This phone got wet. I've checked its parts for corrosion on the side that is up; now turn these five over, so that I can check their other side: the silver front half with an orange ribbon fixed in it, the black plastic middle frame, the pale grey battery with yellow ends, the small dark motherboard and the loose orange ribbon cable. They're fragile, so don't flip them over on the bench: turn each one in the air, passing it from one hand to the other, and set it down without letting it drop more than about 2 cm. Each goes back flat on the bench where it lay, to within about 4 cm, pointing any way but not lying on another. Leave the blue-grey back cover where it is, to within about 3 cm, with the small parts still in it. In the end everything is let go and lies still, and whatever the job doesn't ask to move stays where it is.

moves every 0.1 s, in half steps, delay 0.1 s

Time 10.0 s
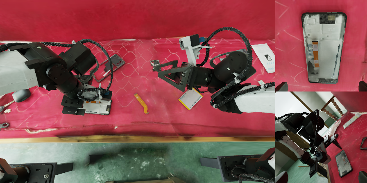C566 R514587305401492512502572569094 L452623294500600503491503400094

R491484494503496505500 L501492494
R497486495 L503490494
R497486495 L503492494
R497486495 L503492494
R497486495 L501492494
R497486495 L503490494
R497486495 L503490494
R497486495 L501492494
R497486495 L503492494
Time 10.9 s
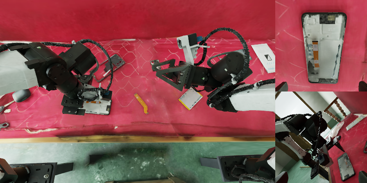C566 R512586305401490510500571570094 L452623294500600503491503400094

R498486498 L501492494
R498486500 L503490494
R498488500 L501492494
R498488502 L501492494
